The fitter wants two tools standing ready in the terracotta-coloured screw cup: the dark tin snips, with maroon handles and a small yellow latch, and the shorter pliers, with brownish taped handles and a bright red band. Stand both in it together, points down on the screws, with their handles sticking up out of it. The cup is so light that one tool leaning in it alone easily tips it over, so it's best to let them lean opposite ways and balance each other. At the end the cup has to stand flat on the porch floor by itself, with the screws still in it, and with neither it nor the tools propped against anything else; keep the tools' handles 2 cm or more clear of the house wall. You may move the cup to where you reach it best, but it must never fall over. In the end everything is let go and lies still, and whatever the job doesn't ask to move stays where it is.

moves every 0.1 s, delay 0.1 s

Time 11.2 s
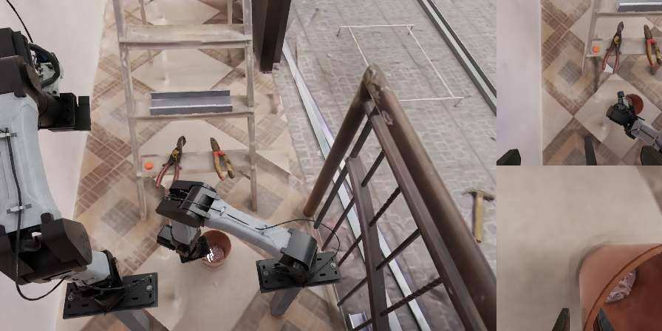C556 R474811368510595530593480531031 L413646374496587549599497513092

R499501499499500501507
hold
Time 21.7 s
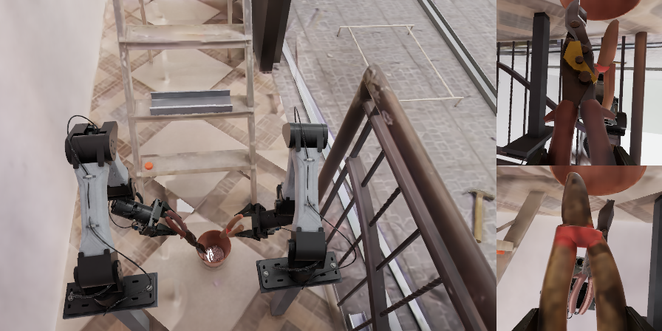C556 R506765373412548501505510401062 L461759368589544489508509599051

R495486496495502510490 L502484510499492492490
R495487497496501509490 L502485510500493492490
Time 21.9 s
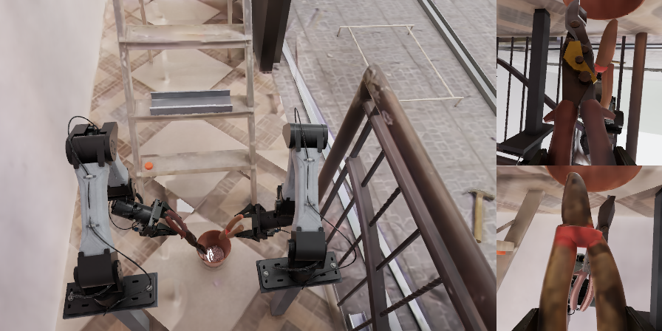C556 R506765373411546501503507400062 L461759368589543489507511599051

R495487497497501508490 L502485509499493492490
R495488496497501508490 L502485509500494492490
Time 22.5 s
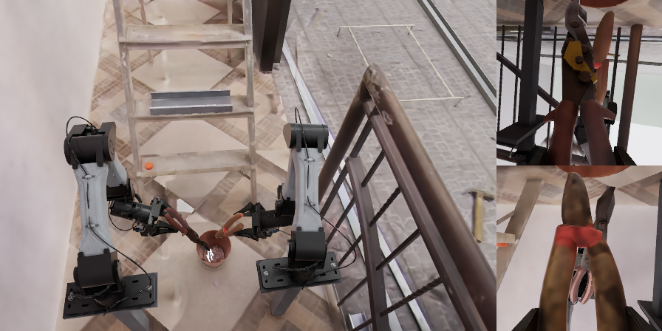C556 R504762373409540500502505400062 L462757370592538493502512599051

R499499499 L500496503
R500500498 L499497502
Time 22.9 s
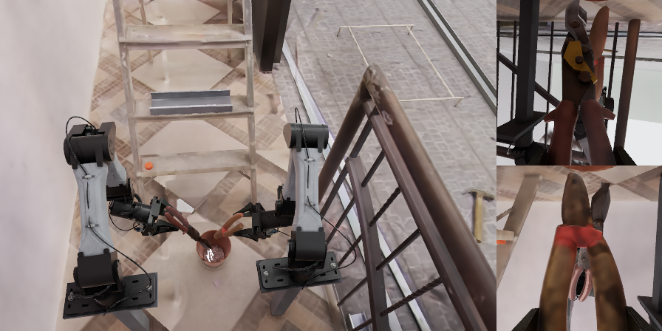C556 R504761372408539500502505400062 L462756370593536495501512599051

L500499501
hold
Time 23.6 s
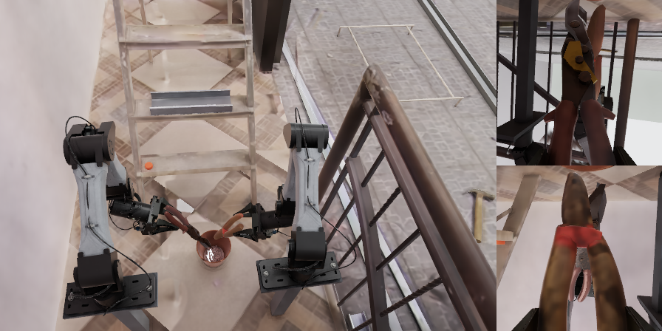C556 R504761372408539500502504400062 L462756371593536495501511599051

hold
R501507502500501499490 L501508498501501502490
R501513503499502498490 L503515496
R500522504498502498490 L504525495
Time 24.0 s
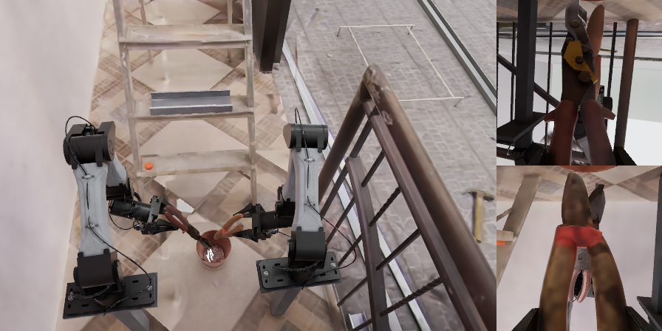C556 R504762372408539501501505400062 L461756372593537496501509600051

R499528507498502498490 L507532489498500501490
R497532509 L509539484495500500490
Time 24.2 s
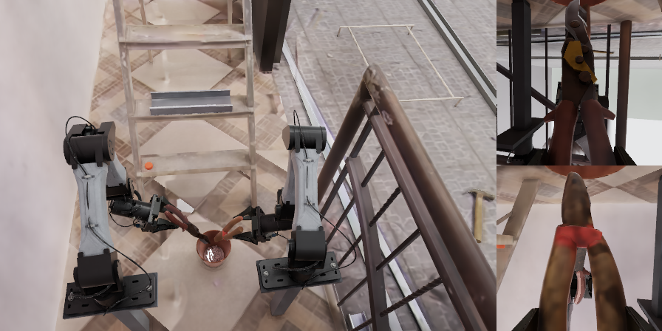C556 R504766371408539501500504400062 L461759373592539498500504600051

R496532508499501499490 L510541482493500499490
R495533506498501500490 L510541485492500498490
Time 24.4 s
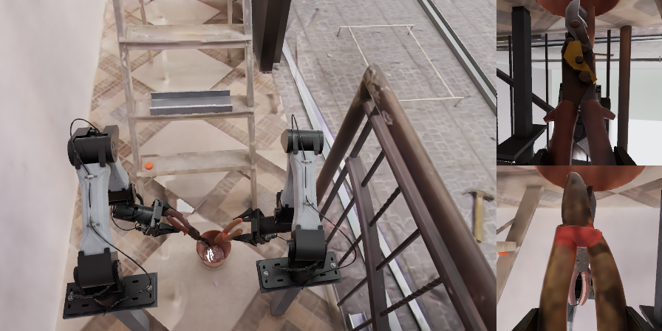C556 R504771372408539503499505400062 L462764372592539498500504600051

R494533505 L509540489494500497490
R493532504498500502490 L509539491495500496490
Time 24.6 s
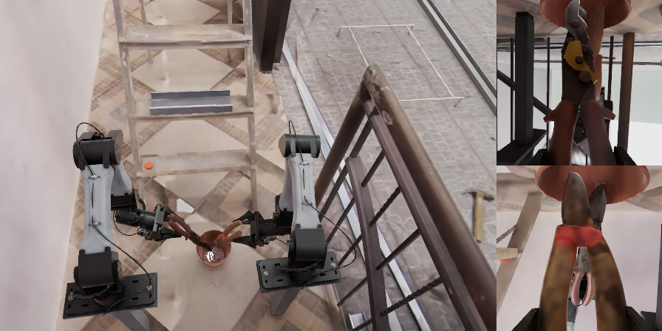C556 R504777372408539503498504400062 L463770371592539497501507600051

R493530504499500503490 L509538490496500494490
R493529504500500505490 L508538490496500492490
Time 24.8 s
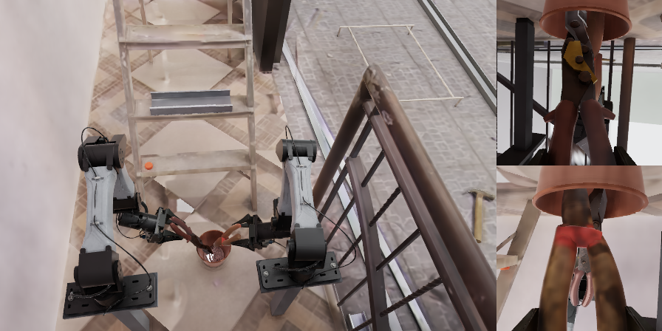C556 R503782372408539503498504400062 L464776371592538496501508600051

R493527503500499507490 L508537490496500491490
R493520503500499507490 L508529489497500492490
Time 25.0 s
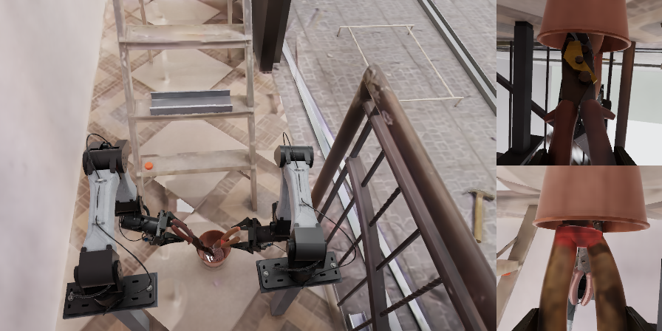C556 R503788372407537504497504400062 L464781372593536496501510599051

R493512504500499506490 L507522489499500493490
R494503505500499505490 L506513489499500494490
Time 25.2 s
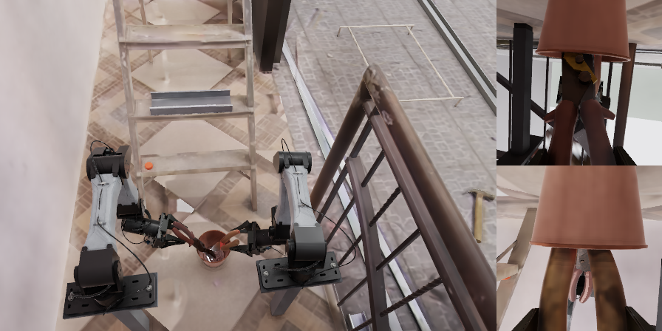C556 R503792372406535504497504400062 L465786372594533495501511599051

R495500505500499503490 L506509488499500495490
R496499504 L505507487499500497490
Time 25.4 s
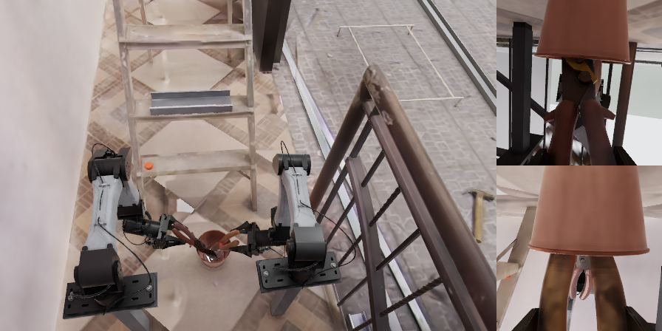C556 R502793372406533504497504400062 L465787372595531495501511599051

R496499504 L505507487499500497490
R496499503 L505507487
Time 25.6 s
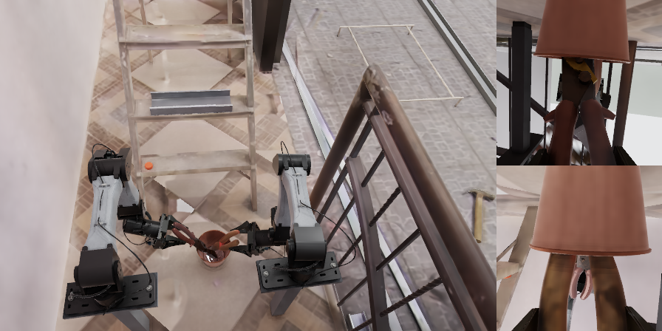C556 R502793372406533505496504400062 L465787372595531496501510599051

R496499503 L505507488
R497499503 L504506489
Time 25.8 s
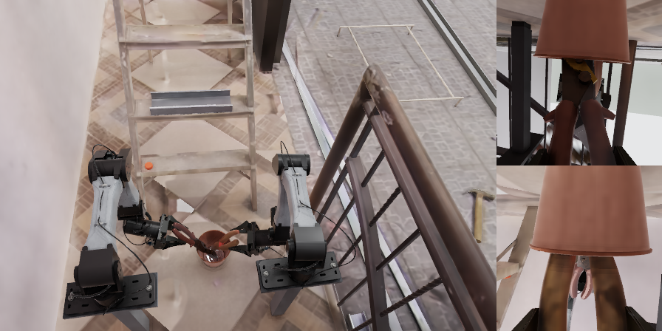C556 R502793372406533504497504400062 L465787372595530496501510599051

R498499503 L503504492
R499499502 L501502497
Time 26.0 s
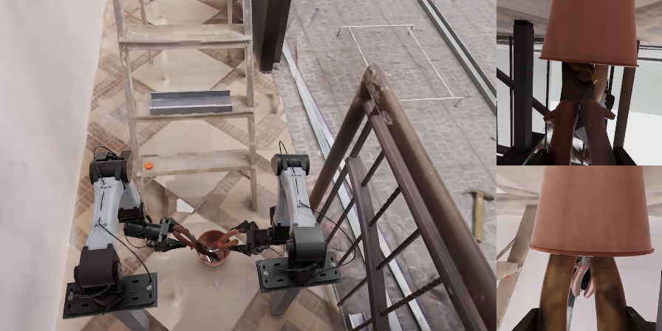C556 R501793373406533504497504400062 L466788370596529495501511599051

hold
hold
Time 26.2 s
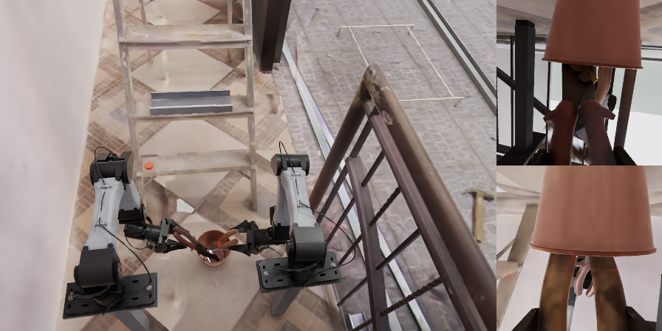C556 R501793373405532504497504400062 L466788369596528495502511599051

hold
hold
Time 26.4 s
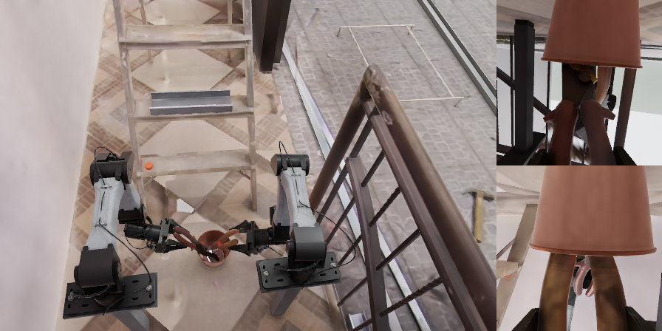C556 R501793373405532504498504400062 L466788369596528495502511599051

R500500501501500500531 L500501500500500500540
R500500501500500500531 L500501500500500500540
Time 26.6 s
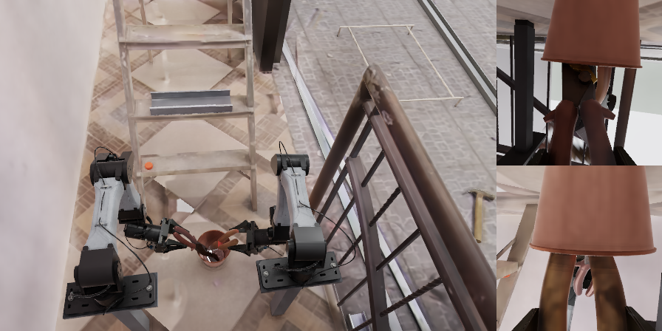C556 R501792373405532504498504400064 L466788369596528496501511599055

R500501501500500500524 L500501499499501501533
R502505501 L499504496499502503500
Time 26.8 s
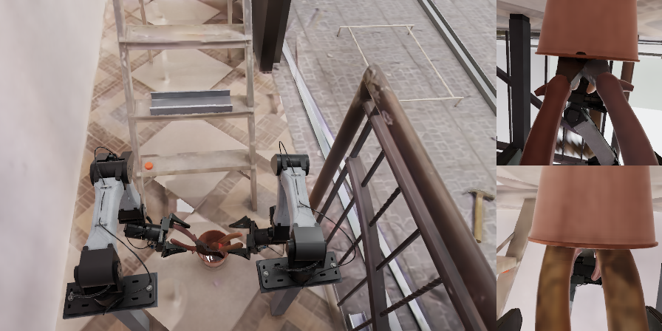C556 R501791373404529503498505400091 L466787370597525497500511599089

R502506501500501496500 L499505495499502504500
R502506500500501496500 L498505496499502504500
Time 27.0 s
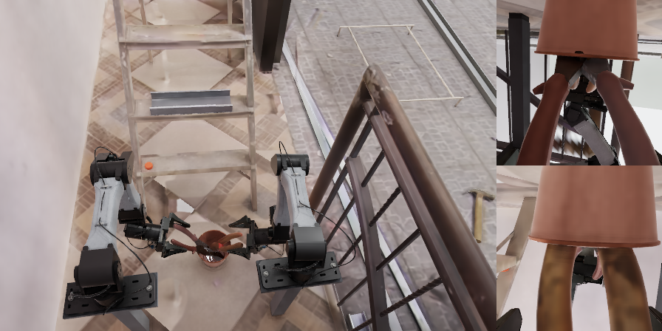C556 R501791373404528503498505400091 L466787370597525498500510599091

R502506501500501496500 L499504496499502503500
R502505501500500497500 L499503496498502502500
